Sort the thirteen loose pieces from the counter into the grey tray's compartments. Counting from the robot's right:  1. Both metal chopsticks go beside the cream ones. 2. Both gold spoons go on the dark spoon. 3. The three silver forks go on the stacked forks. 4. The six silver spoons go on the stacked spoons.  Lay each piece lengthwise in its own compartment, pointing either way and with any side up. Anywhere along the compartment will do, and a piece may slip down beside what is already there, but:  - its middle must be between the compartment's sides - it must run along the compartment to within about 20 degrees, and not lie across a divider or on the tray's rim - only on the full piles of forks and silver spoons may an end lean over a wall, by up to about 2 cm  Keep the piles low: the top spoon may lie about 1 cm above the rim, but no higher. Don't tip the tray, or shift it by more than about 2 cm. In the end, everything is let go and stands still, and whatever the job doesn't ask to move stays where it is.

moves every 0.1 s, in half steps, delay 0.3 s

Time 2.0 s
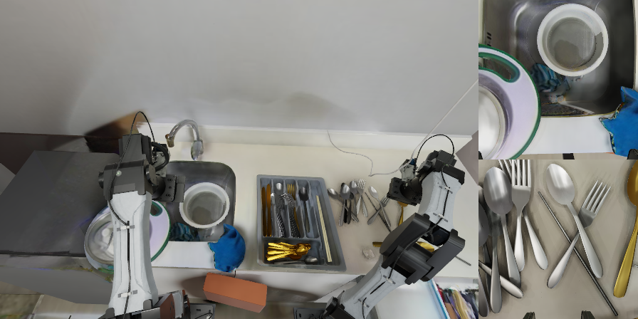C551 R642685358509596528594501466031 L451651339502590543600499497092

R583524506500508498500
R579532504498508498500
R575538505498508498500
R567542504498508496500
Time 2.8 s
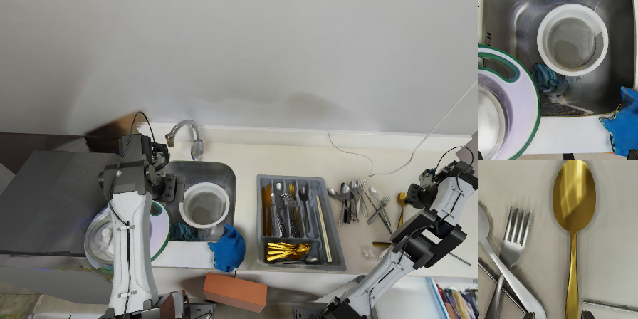C551 R667702359509597521589502454031 L451651339502590543600499497092

R520526512502502498500
R519522510
R515514508
R515512508
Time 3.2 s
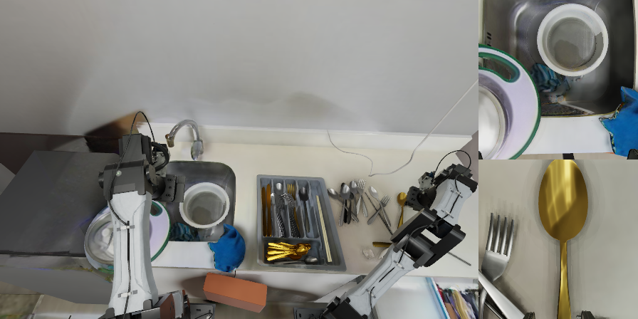C551 R669706360510597521588501453031 L451651339502590543600499497092

R515514506
R515518508
R513518504
R508520503
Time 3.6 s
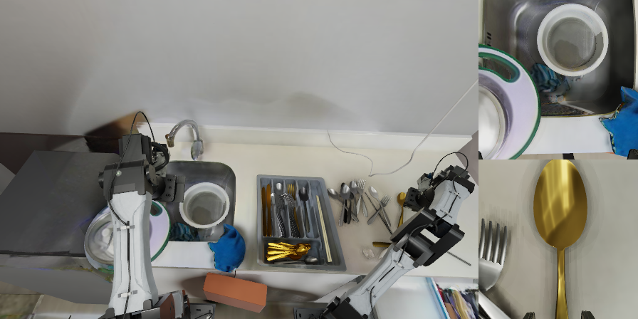C551 R670708361511597521588501453031 L451651339502590543600499497092

R508520501
R506518501
R504518500
R504516500
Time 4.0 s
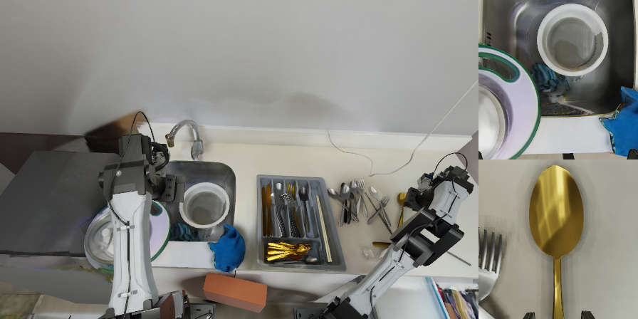C551 R672708361512597522588500453031 L451651339502590543600499497092

R504516500
R504514500
R504514500
R504512500
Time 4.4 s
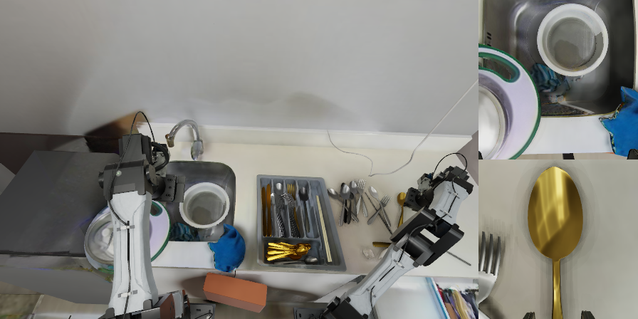C551 R672709361512597522588500453031 L451651339502590543600499497092

R504512500
R504512500
R504512500
R504512500
R502508500
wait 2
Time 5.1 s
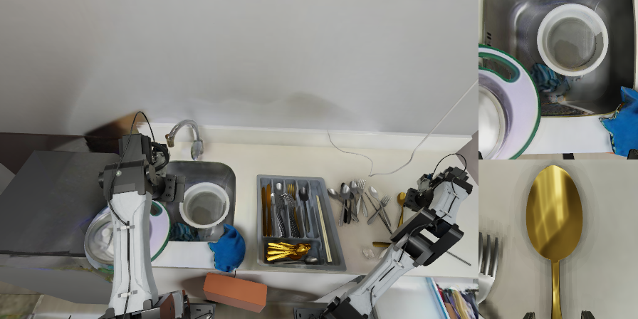C551 R672710361511597522588500453031 L451651339502590543600499497092

hold
R489506507500498500500
R480514515500494500500
R483528508
R489526509
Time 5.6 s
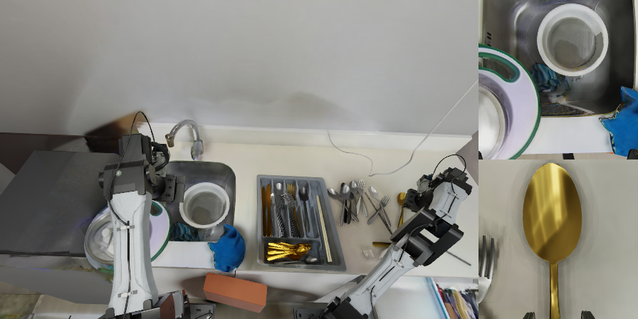C551 R672711361512597522588500453031 L451651339502590543600499497092

R493522507500498498500
R495518507
R493516505
R495514505
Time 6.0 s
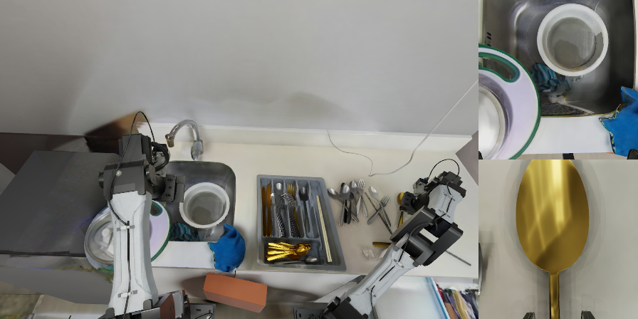C551 R672717361511597522588500453031 L451651339502590543600499497092

R495516505
R495516505
R494518503
R494516501
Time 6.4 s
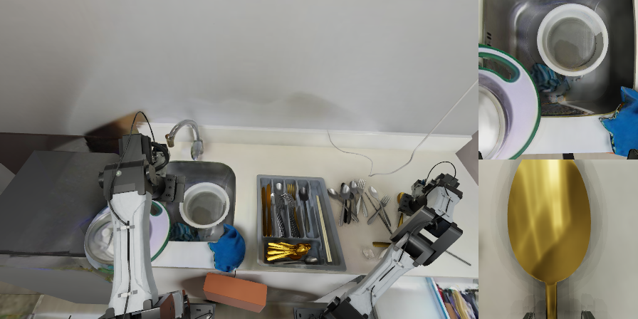C551 R672720361512597522588500453031 L451651339502590543600499497092

R494514501
R492514499
R492514499
R492514497
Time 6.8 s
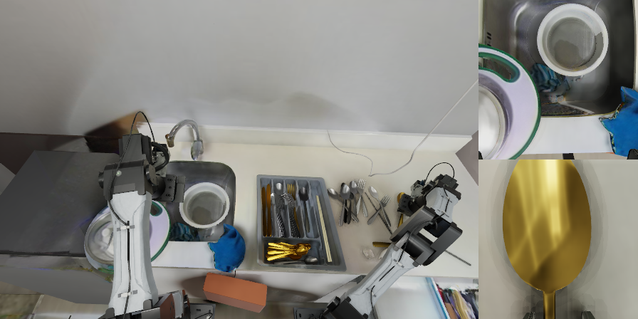C551 R673721362513597522588499453031 L451651339502590543600499497092

R490514497
R490514497
R490514497
R490514497
R490514497
R490508497499500504470
R490502497499500504470
R492504497496500502490
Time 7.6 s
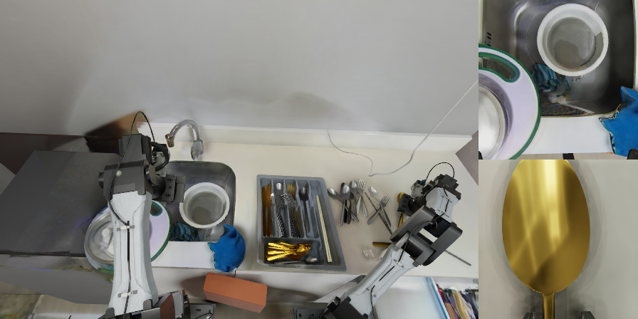C551 R673721362513597523588499453031 L451651339502590543600499497092

R494502497496498502492
R494502497496498502492
R494502497496500502492
R494502499
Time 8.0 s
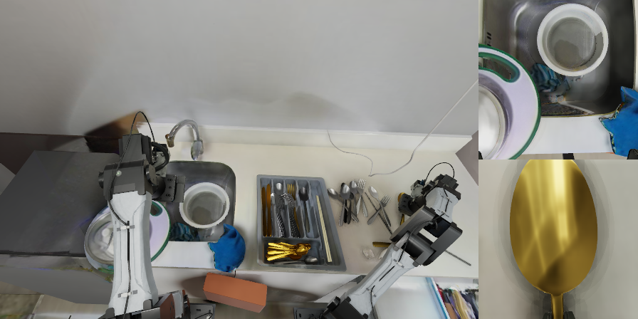C551 R673721362512596523588500453009 L451651339502590543600499497092

R496502499
R494502499
R494502499
R494502499
R494502499
R494502499
R494502499
R494502499
R494502499
R494502499
R494502499
R494502499
R494502499
R494502499
R494502499
R494502499
R494502499
R494502499
R494502499
R494502499
R498488502500498498492
R503474508503498496492
R503458508505500493492
R505440509507500491492
R503418506503498496492
R498396502500498498492
R491364521505492493492
R478358533509488491492
R448394539507486491492
R429426547507484493492
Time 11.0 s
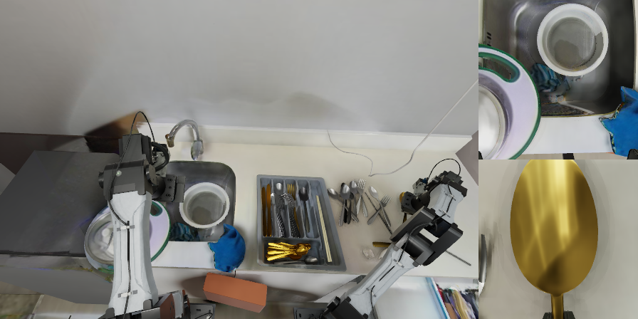C551 R671713360509598520588501453009 L451651339502590543600499497092

R414438539505484495492
R435426528509488493492
R436420524511492489492
R430428525513492488492
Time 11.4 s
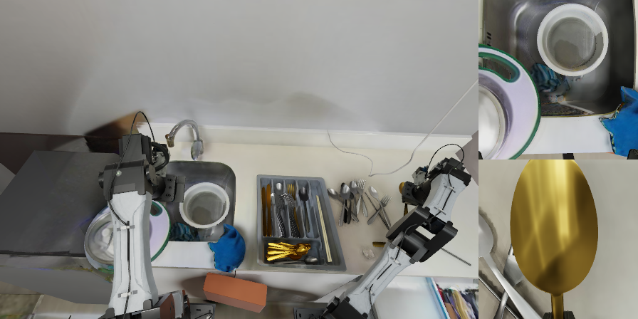C551 R661704365507598519591502459009 L451651339502590543600499497092

R412440525509490493492
R432446522509492495492
R434448518509494495492
R429450515509494493492
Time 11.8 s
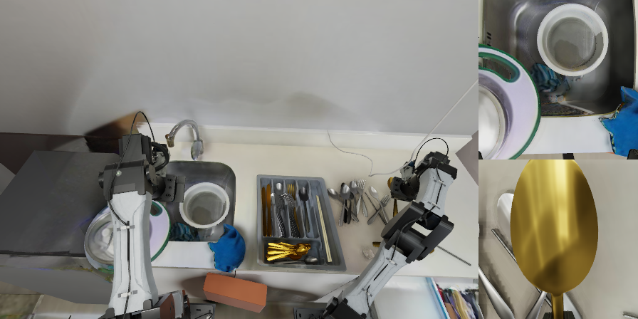C551 R651700369507598521593501464009 L451651339502590543600499497092

R413448517509492493492
R432444518511492493492
R431444512511494495492
R428450507509494495492
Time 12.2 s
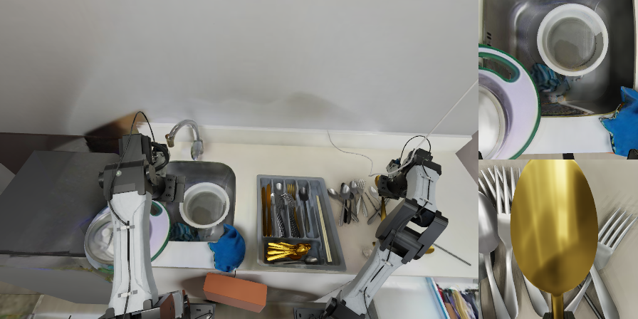C551 R641701370506598520595501468009 L451651339502590543600499497092

R414452507509492495492
R433450510511494495492
R432450506511494495492
R430452501509494495492
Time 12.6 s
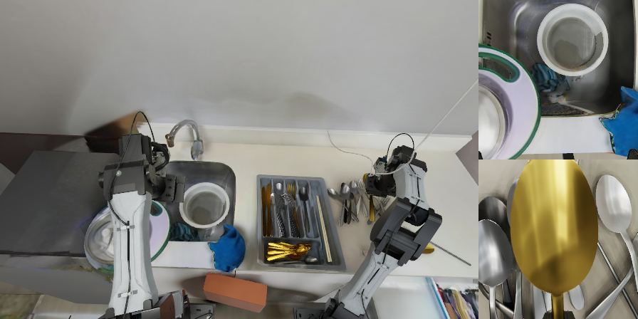C551 R628700372505598521596500473009 L451651339502590543600499497092

R413454499509492495492
R432454504511494495492
R433454498512494497492
R431456492512494497492
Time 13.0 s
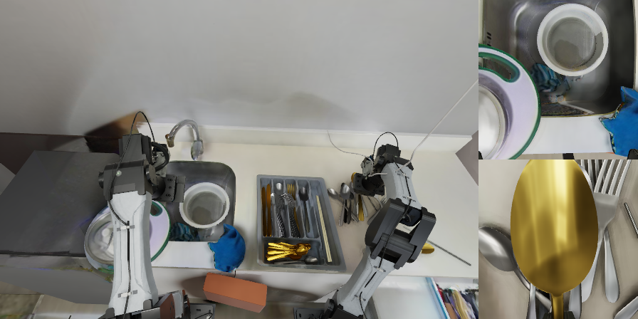C551 R616700372505598521597500477009 L451651339502590543600499497092

R414458488510492497492
R433456496512494497492
R437458492512494497492
R432460484510494497492
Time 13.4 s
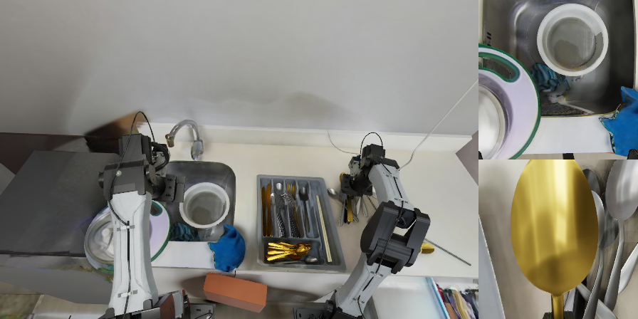C551 R606699371504598521598500481009 L451651339502590543600499497092

R417462478510492497492
R436460488512494499492
R440462483512496499492
R437464478510496499492
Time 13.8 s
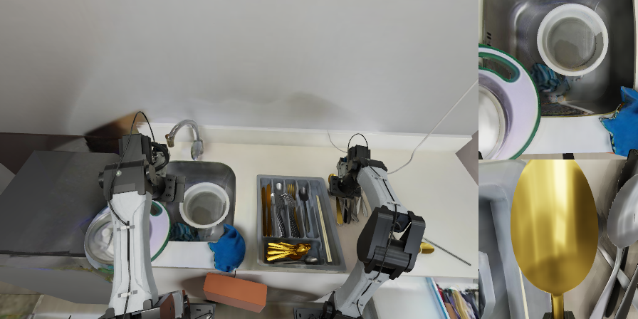C551 R592699368503598522599500486009 L451651339502590543600499497092

R418466470510492499492
R439464481510494499492
R447482482512496499492
R447502480510496499492
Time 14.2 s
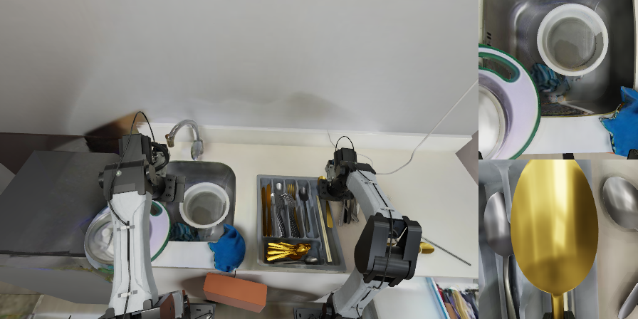C551 R582699364502598522600500491009 L451651339502590543600499497092

R436514474508494499492
R454520486506496499492
R480518498506500499492
R495516507506502497492
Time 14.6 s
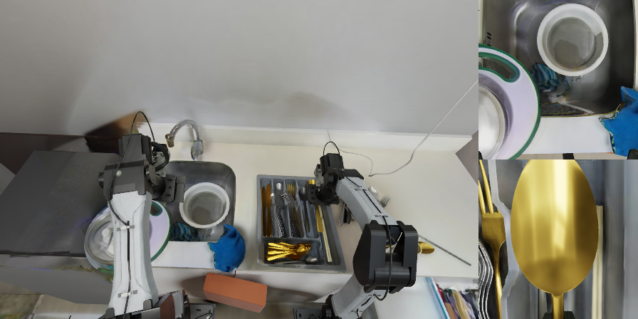C551 R572703360501597523600501495009 L451651339502590543600499497092

R497510504
R496516500
R494518501
R494516503500498498492
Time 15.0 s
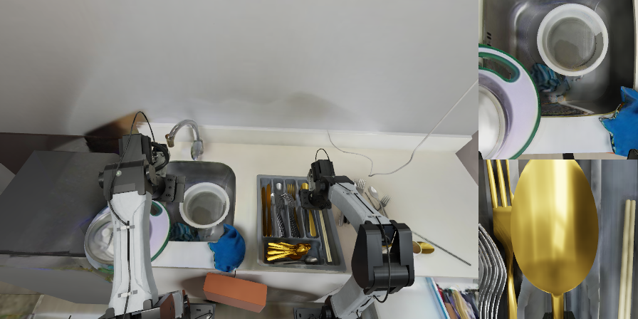C551 R570707361501597525600501495009 L451651339502590543600499497092

R492514501
R492512503
R492510503
R492508501
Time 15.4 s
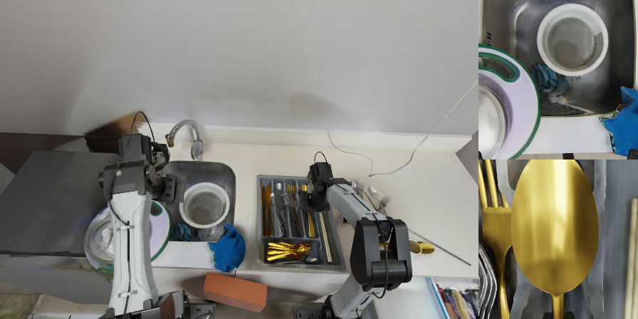C551 R570711361501597524600500494009 L451651339502590543600499497092

R492506501
R492504501
R494500501
R494496501
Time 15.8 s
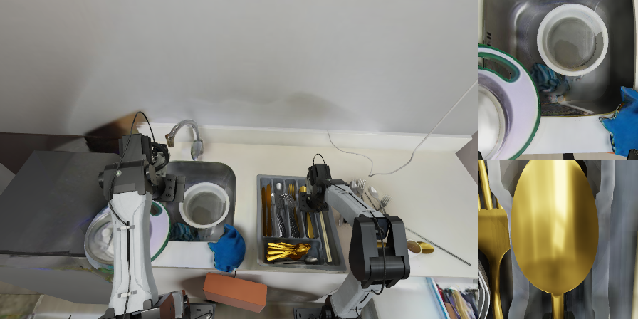C551 R570714361501597524600500494009 L451651339502590543600499497092

R494494501
R494494501
R494494503
R494494503
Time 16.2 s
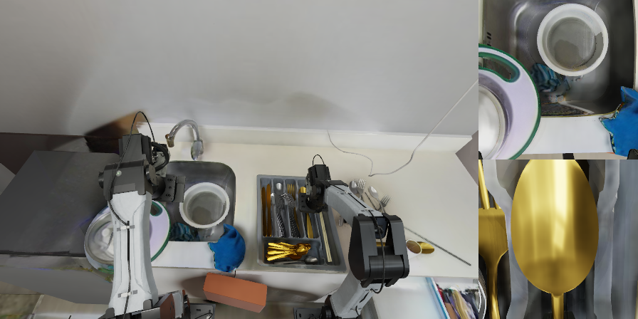C551 R570715361501597524600500494009 L451651339502590543600499497092

R494494501
R492492503
R494492503
R494492503
R494492503
R494492503
R494492503
R494492503
R496492502
R496492502
R496492502
R496492502
R496492502
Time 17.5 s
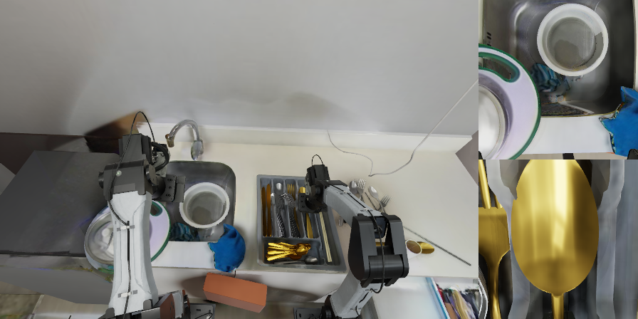C551 R570715361502597524600499495009 L451651339502590543600499497092

R496492502
R496492502
R496492502
R496492502
R498494502
R498494502
R498494502
R498494502502500502514
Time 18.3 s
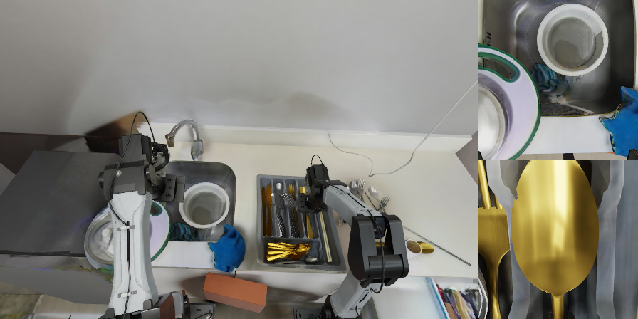C551 R570715361503597524600499495009 L451651339502590543600499497092

R498494502502500502507
R500494502
R500496502
hold
R502496502
hold
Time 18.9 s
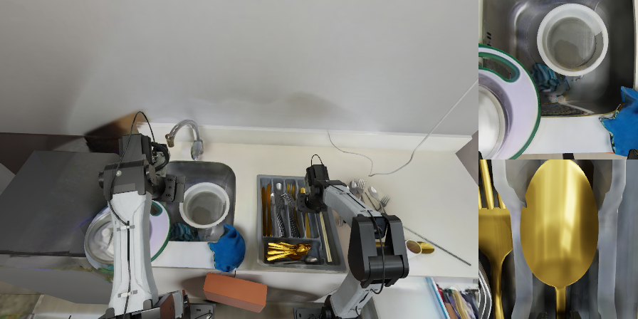C551 R569714361503597524600499495016 L451651339502590543600499497092

R501474510508500501500
R500452520514500502500
R501436522520500502500
R500432520520500502500
R504428514506504503500
R507424505492506503500
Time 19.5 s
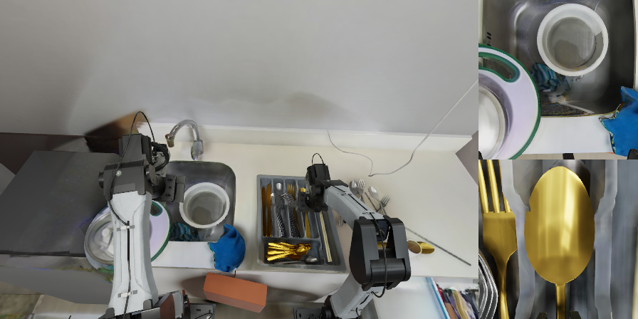C551 R569710362502596529600499495016 L451651339502590543600499497092

R520436512491514505500
R535456520495520507500
R544480517493526509500
R550494512487528512500
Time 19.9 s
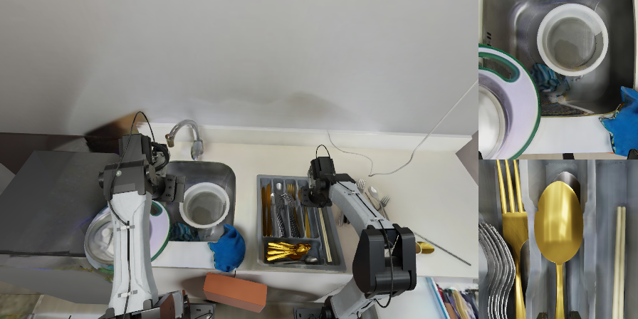C551 R569698362502596528600499494016 L451651339502590543600499497092

R564500510488532514500
R578502511490536513500
R578506509490534513500
R577508505490534513500
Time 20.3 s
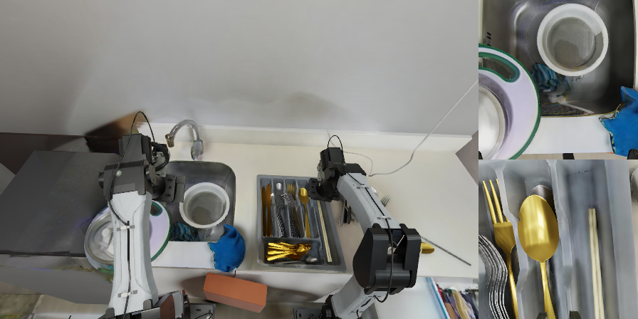C551 R577693363502597524598502481016 L451651339502590543600499497092

R579510502490536515500
R575510501490534515500
R578512498490534515500
R580512496490536515500
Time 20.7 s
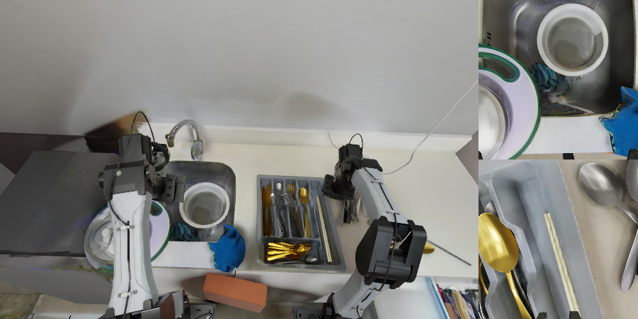C551 R589693363502598520593505465016 L451651339502590543600499497092

R576512495492534515500
R577512491492534515500
R579512486492536515500
R573514487492534515500
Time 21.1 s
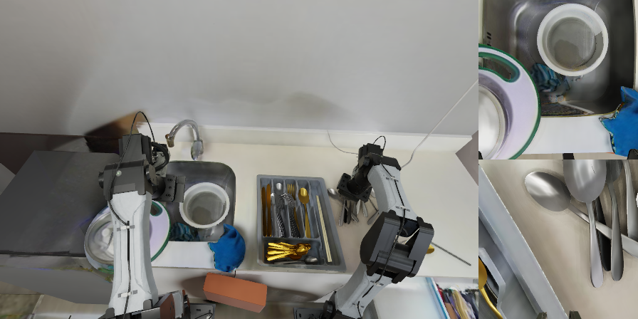C551 R604693362499599515584509446016 L451651339502590543600499497092

R576514481490534515500
R578514476490536515500
R574514479492534513500
R575514475492536515500
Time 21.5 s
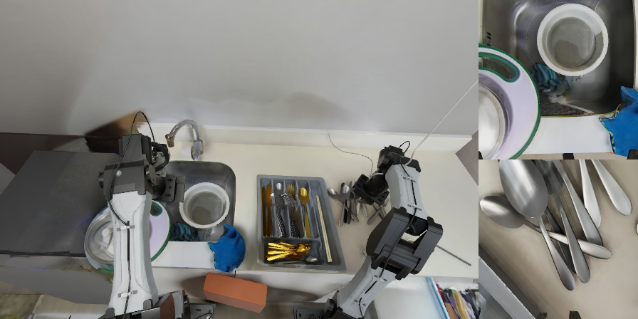C551 R616693359496599511572511432016 L451651339502590543600499497092

R575514471492536515500
R569516473492534515500
R573516467492534515500
R574516463492536515500
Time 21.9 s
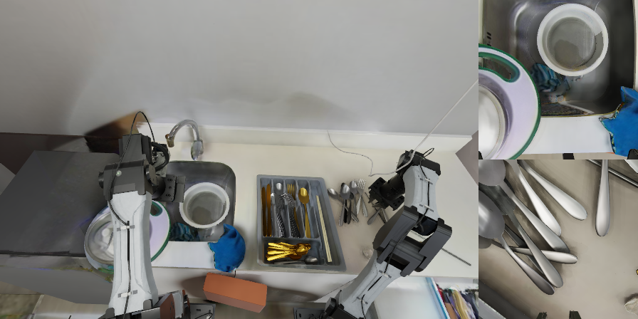C551 R628693354493599508558511419016 L451651339502590543600499497092

R568516463494534515500
R570518459494536515500
R567518455492538515500
R561518458494534513500
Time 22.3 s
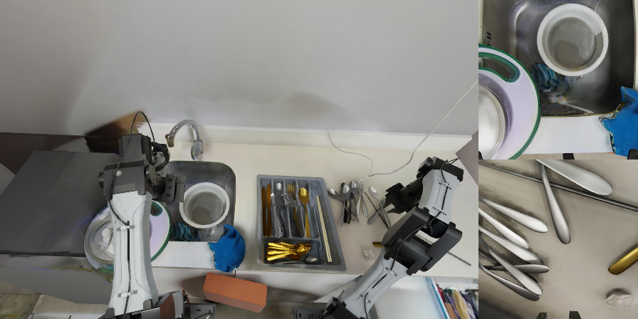C551 R640693347489599506542510410016 L451651339502590543600499497092

R563516452497536508500
R560512444503538506500
R554510447502536504500
R549528444499536508500
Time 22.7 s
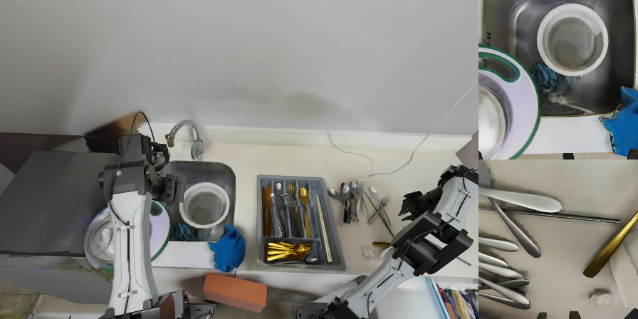C551 R650693340486599505525509404016 L451651339502590543600499497092

R544544444497534512500
R538554449496534515500
R524552463496524515500
R513564474489520524500
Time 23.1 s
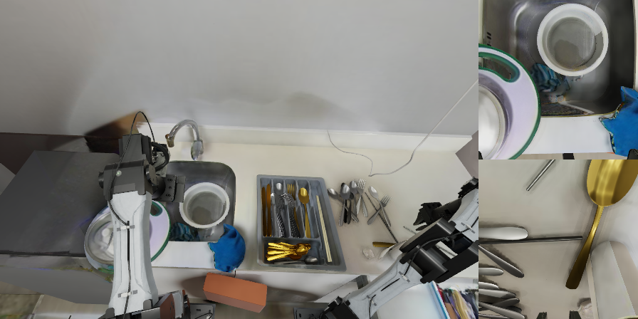C551 R659693332487599508509510401016 L451651339502590543600499497092

R506572481487516528500
R506570487487514526500
R509554489491512521500
R511538489492512517500
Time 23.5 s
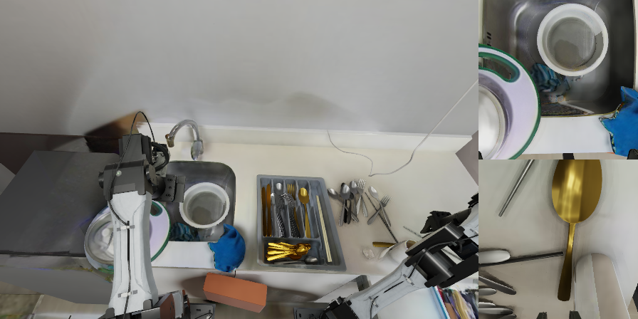C551 R663700327482598507496506400016 L451651339502590543600499497092

R511530491495510511500
R511532489497508508500
R509532489499506506500
R509538489499506506500
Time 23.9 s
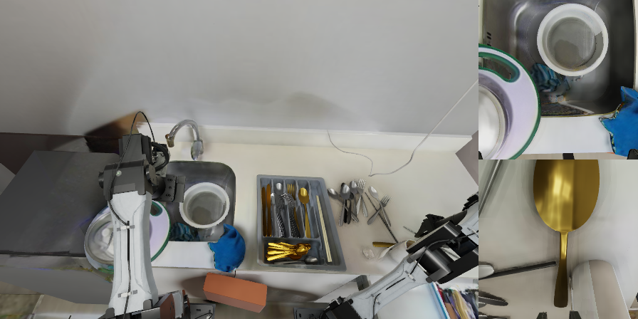C551 R663705326475597503493501400016 L451651339502590543600499497092

R506540485497506508500
R500540484495504511500
R500540484497504510500
R498540484497504510500
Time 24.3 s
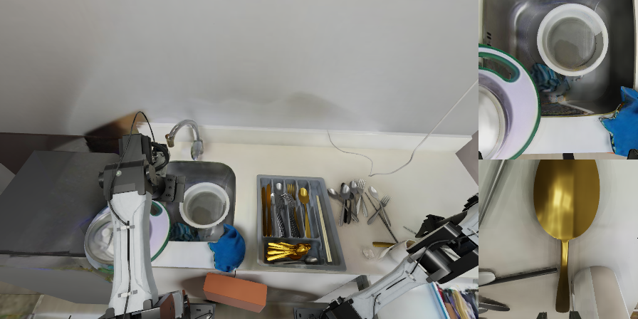C551 R664706326476597503492501400016 L451651339502590543600499497092

R498538482496504513500
R498530484497504510500
R500530486497504510500
R498530486497504510500
